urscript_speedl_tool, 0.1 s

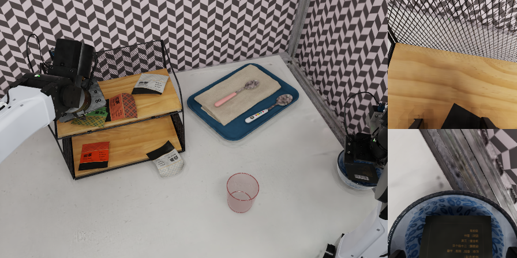R 410 680 474, 5 96 27, 98 1 -22, 86. L -258 562 566, -18 72 67, 90 -15 40, 49. Camera 745, 0 76 65, 100 0 0

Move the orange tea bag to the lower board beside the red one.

speedl(in_tool([0.022, 0.003, -0.085, 0.02, 0.00, -0.09]), a=5) # right
rq_move(17) # right
speedl(in_tool([-0.001, 0.003, 0.000, 0.00, 0.00, 0.00]), a=5) # left
rq_move(121) # left
